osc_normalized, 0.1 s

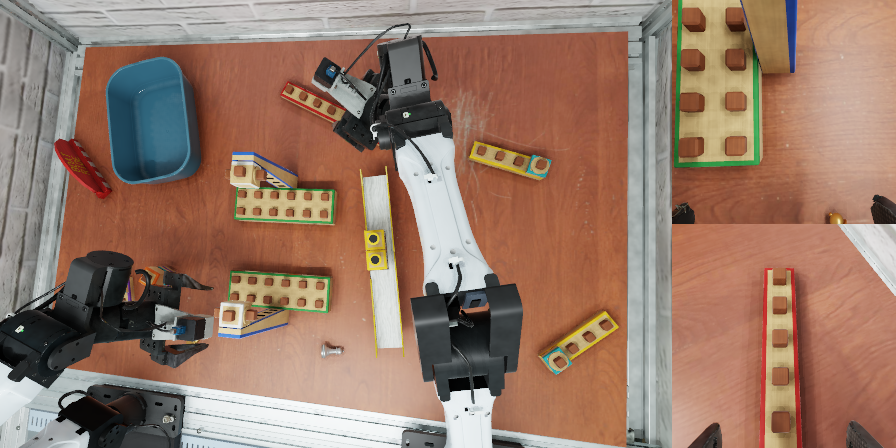R 575 -77 66, 34 63 -70, 89 -46 2, 68. L 197 150 81, -1 -51 -86, -100 -1 1, 93. Camera 318 -181 696, 9 17 -98, 7 -98 -17

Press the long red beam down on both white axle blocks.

[0.007, 0.001, -0.009, -0.004, -0.003, 0.006, -0.47, 0.000, 0.000, 0.000, 0.000, 0.000, 0.000, -0.99]
